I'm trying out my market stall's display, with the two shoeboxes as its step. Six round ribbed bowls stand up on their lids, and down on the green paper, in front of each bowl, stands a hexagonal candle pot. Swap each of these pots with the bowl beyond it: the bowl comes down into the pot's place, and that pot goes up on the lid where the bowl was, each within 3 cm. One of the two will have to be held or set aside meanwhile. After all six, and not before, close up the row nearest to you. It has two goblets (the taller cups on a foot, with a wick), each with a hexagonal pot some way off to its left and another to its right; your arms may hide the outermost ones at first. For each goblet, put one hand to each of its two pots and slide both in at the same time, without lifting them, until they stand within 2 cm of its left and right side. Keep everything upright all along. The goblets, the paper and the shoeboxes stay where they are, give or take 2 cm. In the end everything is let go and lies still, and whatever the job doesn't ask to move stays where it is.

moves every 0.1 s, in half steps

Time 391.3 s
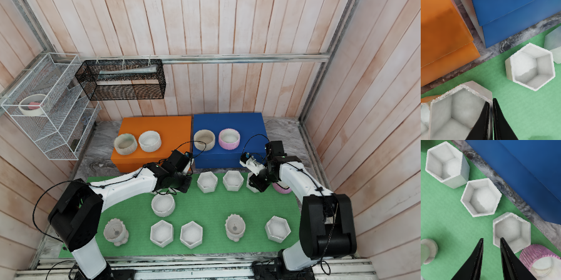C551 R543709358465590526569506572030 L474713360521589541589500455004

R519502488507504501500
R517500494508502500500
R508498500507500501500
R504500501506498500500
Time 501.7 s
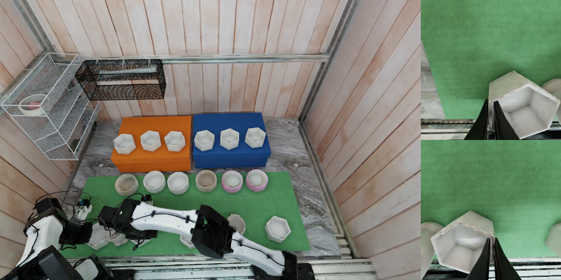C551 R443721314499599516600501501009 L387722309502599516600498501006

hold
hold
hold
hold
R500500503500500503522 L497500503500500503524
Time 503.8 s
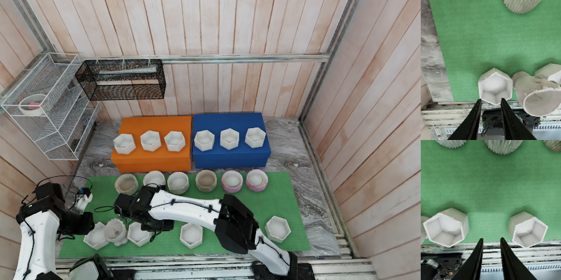C551 R461707316501599516600499501030 L394705313503598518600498498029

R569478529502490507500 L536450526497494503500
R543474524503492508500 L523462519497492503500
R543474524502492510500 L523474516496490502500
R550480520502492507500 L529482516496490502500
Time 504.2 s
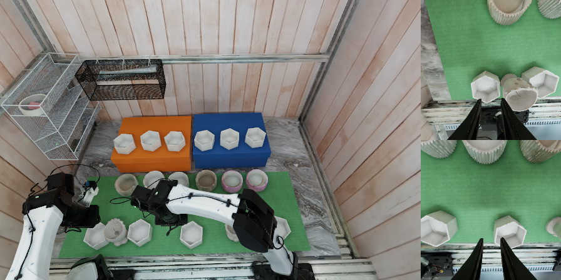C551 R471704320499599516600501503030 L401700316503599517600498497029

R574484520500492503500 L539480526497494503500
R553480520500494506500 L526480522500492503500
R552478518500492506500 L526484525502490504500
R556482514500492506500 L533488526502490504500
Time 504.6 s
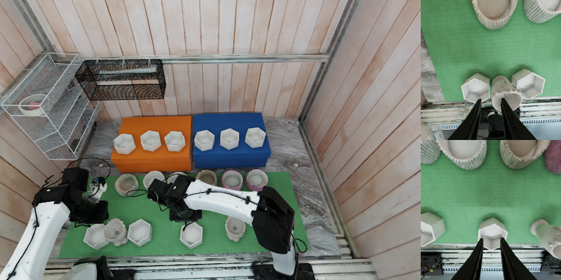C551 R481702322498599517600501504030 L407699318504599516600497497029

R575486513499492501500 L548490531502494504500
R556484511499492504500 L532490527502492504500
R553482508499492504500 L532488530504490504500
R558486505499490504500 L538488530506490505500
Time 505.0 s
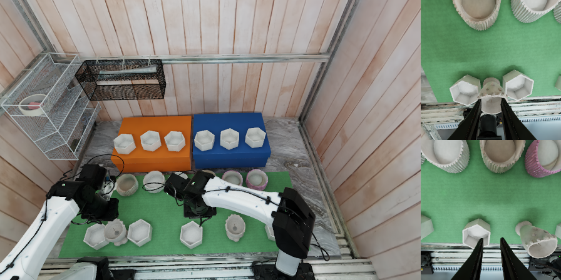C551 R493700324498598517600501505030 L416699320504599513600497495029

R575486505497490503500 L553490534506494505500
R557486504497492503500 L538490530507492504500
R555486502497490506500 L536494529507490504500
R562492498497490503500 L542496526507490504500
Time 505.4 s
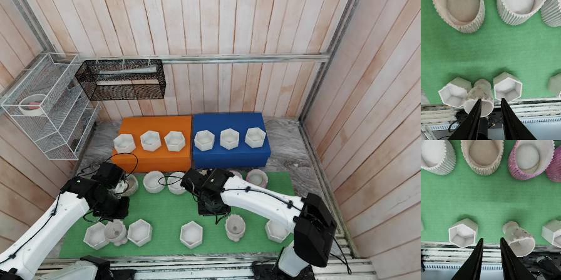C551 R503698326497598518600502506030 L423699321503599512600497495029

R581494496496490502500 L557498526507494504500
R555490497497492503500 L542496526509494503500
R555494494496490502500 L540496524509492503500
R563500491494488500500 L546496521509492503500
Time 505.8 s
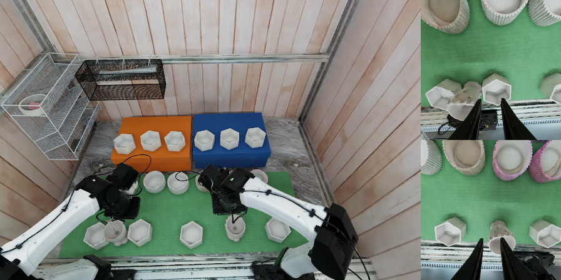C551 R516697326497598519600502507030 L432701322503599512600498494029

R582504489494490500500 L560500518507494504500
R560498488496490502500 L546498518509494503500
R558500485494488503500 L544498517509492503500
R560506485493486502500 L549498513510492501500
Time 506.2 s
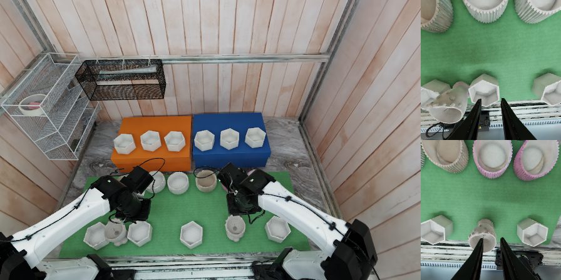C551 R528697326497598519600502508030 L441703321502599512600498493029

R579510483493488502500 L561500508509496503500
R556504484494488503500 L547498511509494503500
R553508481494486503500 L546498510509492503500
R556518481494484503500 L550498505510492501500
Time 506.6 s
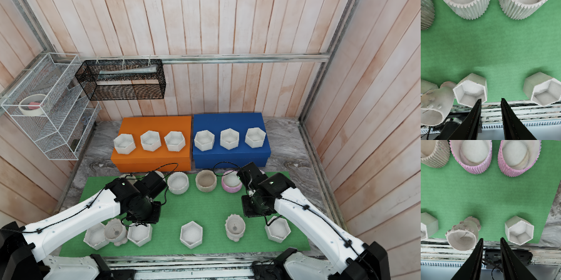C551 R540698324497598518600502509030 L449704319502599512600499493029

R572526479494486503500 L559502498509496503500
R548516484497486503500 L547500503509496503500
R543514483499482504500 L547500503510494501500
R548520482496482504500 L552500497510494501500
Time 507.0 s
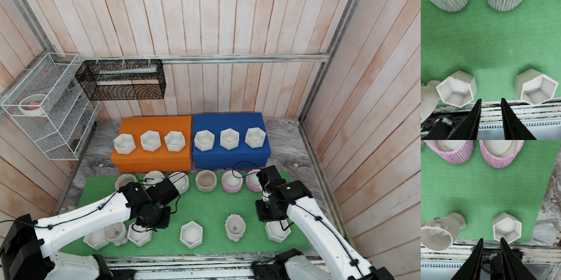C551 R550700322498598517600501510030 L456706316502599512600499492029

R563526480496486504500 L561502491510494501500
R559522481499482504500 L560502488507496501500
R546518483499478507500 L552500491508494500500
R535516486499478507500 L542498496508494500500
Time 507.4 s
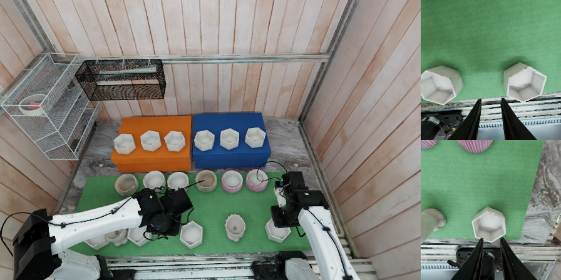C551 R564705317499599515600500508030 L466707310502599512600499490029

R524512489500478508500 L537498499510494501500
R508508497502480507500 L526498508509494503500
R504506498503482508500 L522498509509494503500
R503506500503484508500 L517496511509496503500
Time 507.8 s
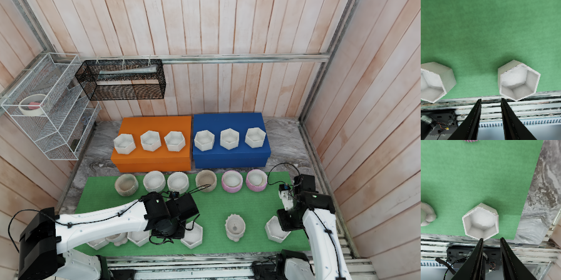C551 R568706316498599514599500513030 L469708308502599513600499492029

R506506500503490508500 L517496508509498503500
R504506501503490508500 L517496508507498501500
R503504503504490507500 L516496509507498501500
R503506503504490507500 L516496509507498501500
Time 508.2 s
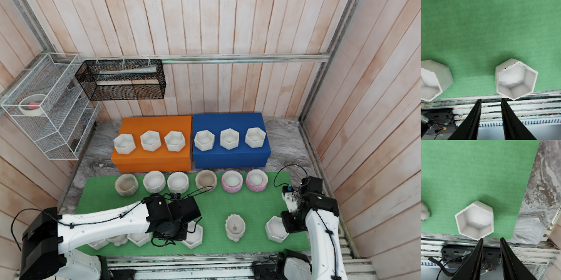C551 R572707314498599514599500514030 L471708307502599513600499492029

R503506503504490507500 L517496508507500501500
R499504504503492508500 L514496511507500501500
R492500506503492508500 L512496514509498503500
R488500507503494508500 L510496515509498503500
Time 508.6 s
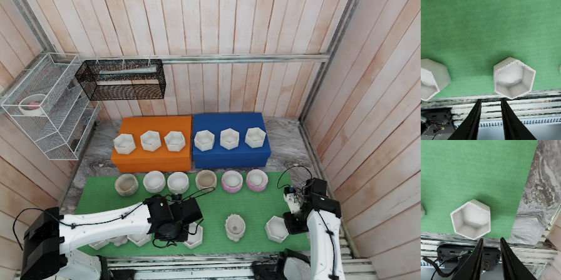C551 R573708314498599514599500515030 L472708306502599513600499492029

R488500507503494508500 L509496514507500504500
R488500507503496508500 L508496515506500503500
R488500507503496508500 L506494517506500503500
R490498507504496507500 L502496513506500503500
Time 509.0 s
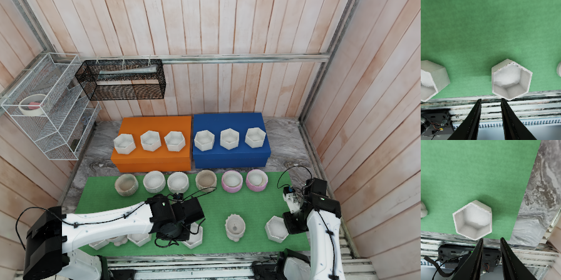C551 R572708314496599515599502517030 L473708307502599515600499493029

R495498506503498506500 L499498507
R497500503 L497500503
hold
hold
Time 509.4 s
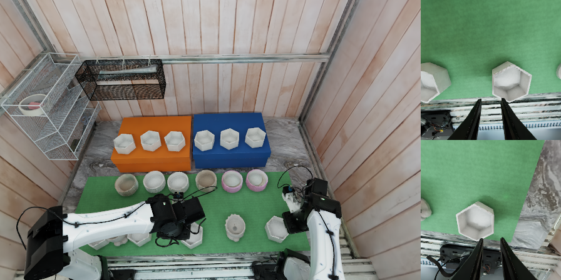C551 R572707315494599516598503518030 L473708308501599516600500493029

hold
hold
R501512501 L500512500
R503524506 L504524501
R503544508499504499500 L506544503
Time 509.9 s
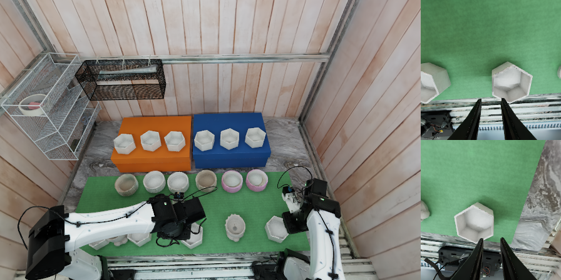C551 R572710315494599516598504518030 L474709309501599516600500493029

R503554511 L507560504500504500500
R503556514 L503568506
R505550518504504496500 L504564507
R505538521505504494500 L506550508
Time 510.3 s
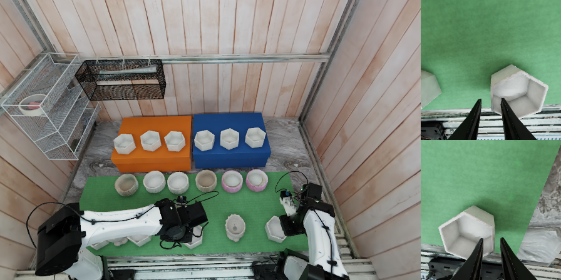C551 R572719316493599514599505517030 L474718309499599516600502491029

R503528520505502494500 L505540510
R505516515504502496500 L500528508
R506508511504502496500 L497520506
R506502505 L496514502
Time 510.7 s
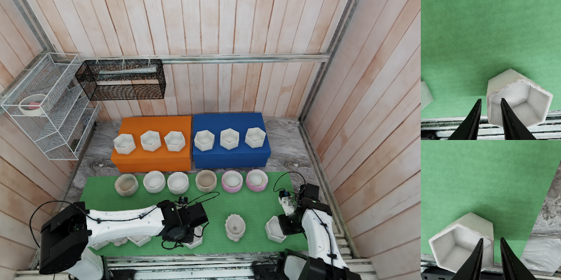C551 R572721318493599516599504517030 L475720310501599516600500491029

R503502500 L494512500
R501502499500502497495 L492512500499500501495
R500502497499502499495 L490512499499500501495
R503502497499502499490 L490512499499500501490
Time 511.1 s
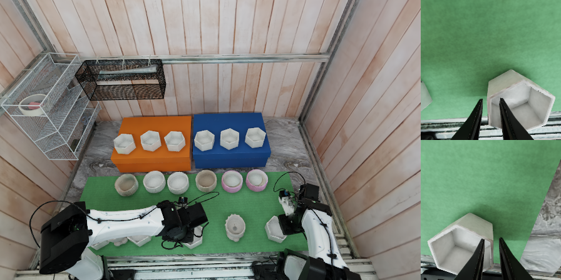C551 R572722318493598516599504516026 L475721310502599517600500491025

R501502499500502497490 L496508499499500501490
R501502499500500497490 L500502500499500499490
R501500499499500499491 L501500501499500499491
R501498501499500499494 L501500499499500499494
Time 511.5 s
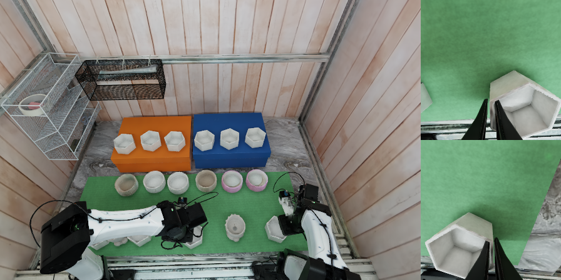C551 R572722318495599516599503516009 L474722310501599516600500491009

hold
hold
hold
hold
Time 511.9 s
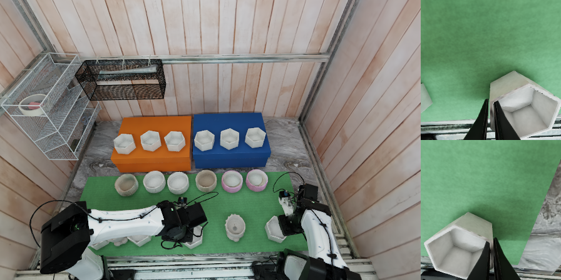C551 R572722317495599515599503515007 L474722310501599516600500491007

R490496502503504500500 L511500497499498499500
R480496501503506500500 L523498499500496500500
R467496500503512500500 L537498502500492500500
R459500494500518500500 L551494504500488500500
